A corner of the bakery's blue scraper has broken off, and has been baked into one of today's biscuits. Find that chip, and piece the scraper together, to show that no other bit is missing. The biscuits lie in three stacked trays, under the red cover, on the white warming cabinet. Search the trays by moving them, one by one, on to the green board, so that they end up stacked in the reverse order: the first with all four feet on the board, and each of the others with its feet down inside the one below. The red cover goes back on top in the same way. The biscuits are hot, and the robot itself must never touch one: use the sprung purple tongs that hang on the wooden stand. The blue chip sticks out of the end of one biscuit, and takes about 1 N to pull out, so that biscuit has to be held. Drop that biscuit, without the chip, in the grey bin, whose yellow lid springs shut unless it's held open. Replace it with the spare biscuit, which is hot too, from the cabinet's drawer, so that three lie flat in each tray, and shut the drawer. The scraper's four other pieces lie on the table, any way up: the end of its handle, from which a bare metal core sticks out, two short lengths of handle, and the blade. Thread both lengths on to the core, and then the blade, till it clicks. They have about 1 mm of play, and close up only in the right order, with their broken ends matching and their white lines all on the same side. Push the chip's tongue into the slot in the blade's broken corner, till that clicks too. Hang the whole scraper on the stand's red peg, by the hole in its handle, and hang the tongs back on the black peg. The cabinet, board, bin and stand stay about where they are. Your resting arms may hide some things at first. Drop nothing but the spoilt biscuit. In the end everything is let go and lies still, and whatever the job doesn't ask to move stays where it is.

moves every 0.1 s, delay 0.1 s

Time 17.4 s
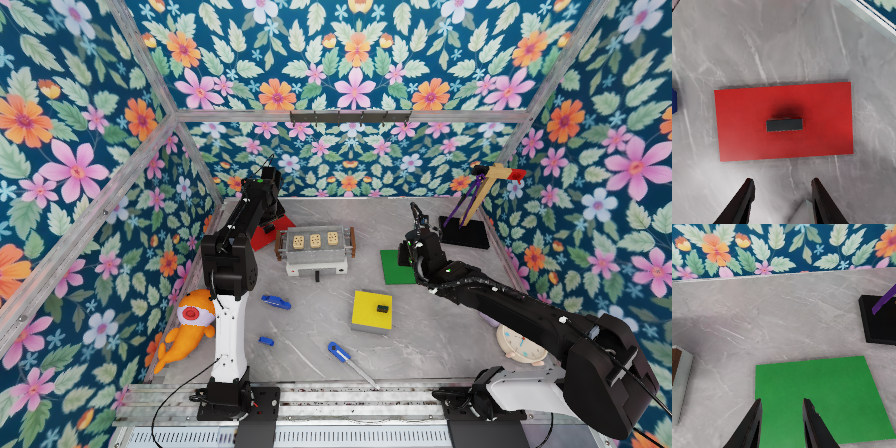C550 R554658362503558582600502496029 L437675398476591534582500558041

R464502500488500498500 L515461482506513501500
R464502501488500498500 L515461482507514501493
R463503501488499498500 L515461482508514501493
R464504500487499498500 L514463481508514501500
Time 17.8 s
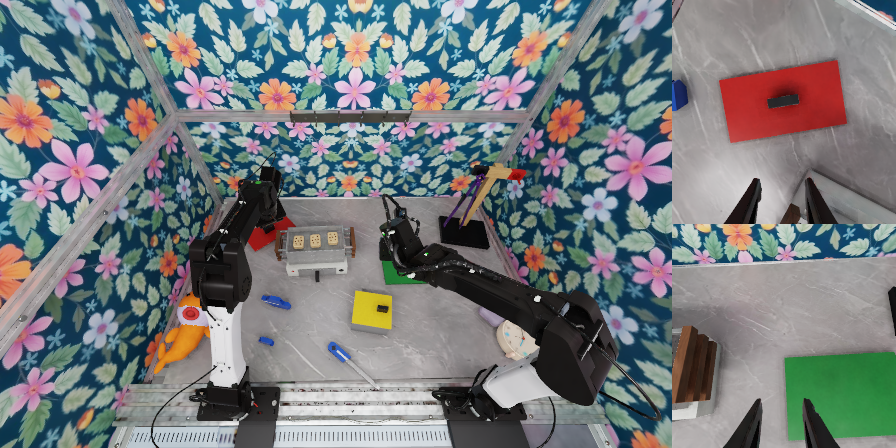C550 R540657364500566575600502499029 L440669391479590537587500549031

R462506500487498498500 L514465481508514501500
R461508500486498498500 L514468481508515501500
R461510499487497498500 L513470480508514501500
R462514501486497498500 L514473479509515501500
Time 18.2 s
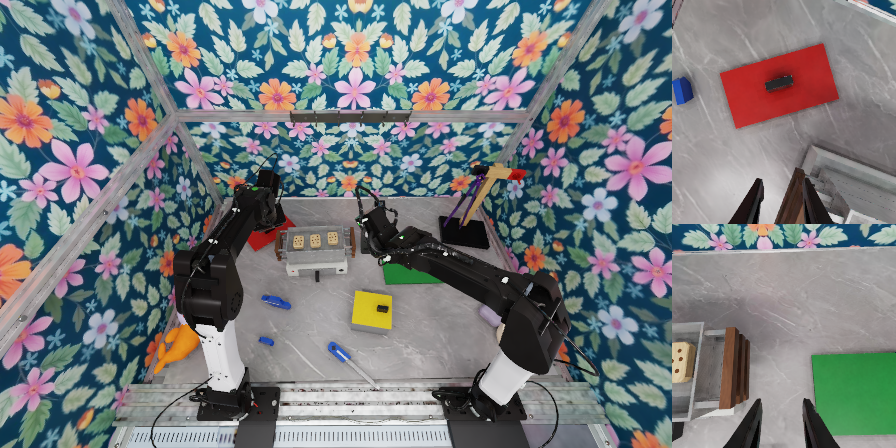C550 R527657367498573569600502502029 L443664383483589542592500538030

R463518502486497498500 L514475478509515501500
R466518504487497498500 L513477480509514501500
R480516498490498498500 L513479481510514501500
R492512493493499497500 L512482483510514501500
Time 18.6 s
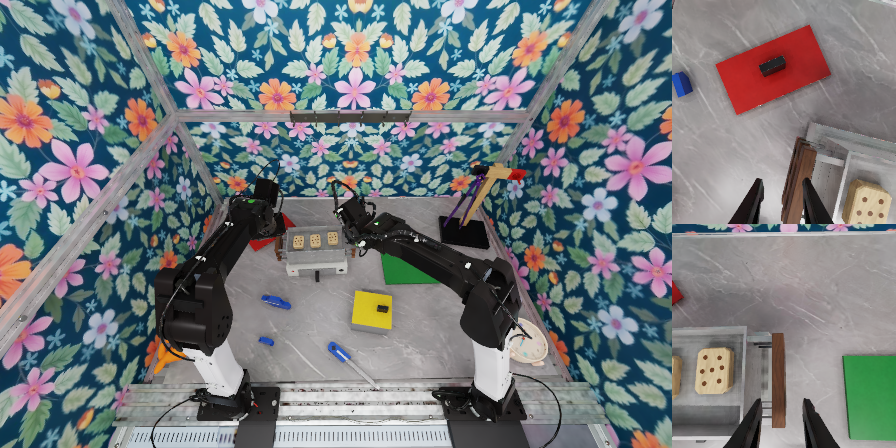C550 R514660371495579561600503505029 L446662374488588546596500527030

R500507491495500498500 L511485484509513501500
R499503495497500498500 L509483491509511500500
R498502496 L509486496508509500500
R498501497 L508488498508508500500
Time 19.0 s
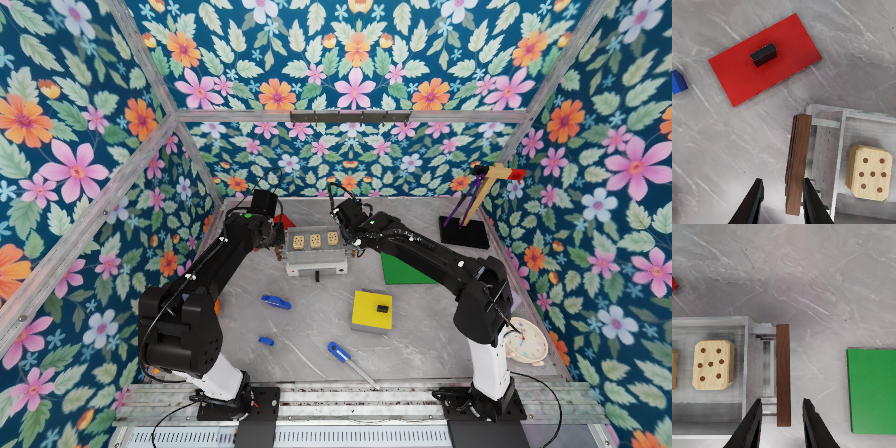C550 R514662369496581558600502505029 L448663368492586550599500517030

R498502497 L508490497507508500500
R498502497 L507490497507507500500
R497502497 L507488498508507500500
R497502498 L507487499508507500500
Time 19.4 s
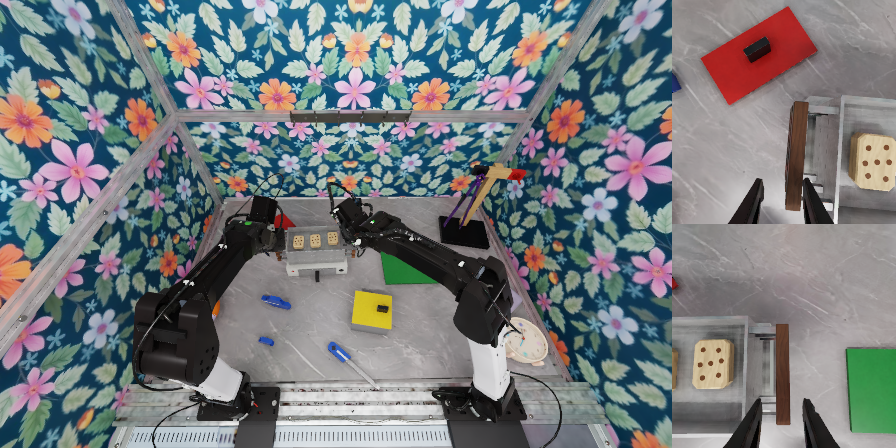C550 R514662369496582558600501505029 L449665365494586551599500512030

R497503498 L507488499508507500500
R498504498 L506486501507505500500
R499504498 L506484502506504500500
R499504498 L505483504506503500500
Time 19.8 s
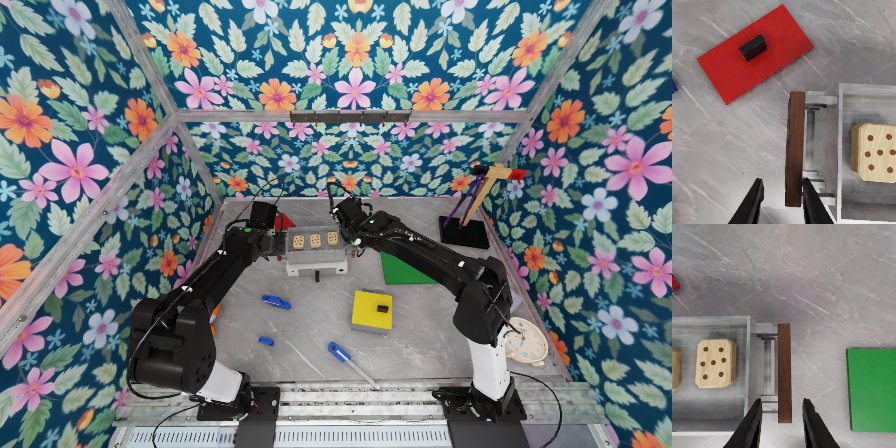C550 R513661369496582558600502505029 L449666364495585553600500509030

R499504498 L505483503506503500500
R499504498 L504483503506503499500
R498504498 L504484503505503499500
R499504498 L504484502505503499500
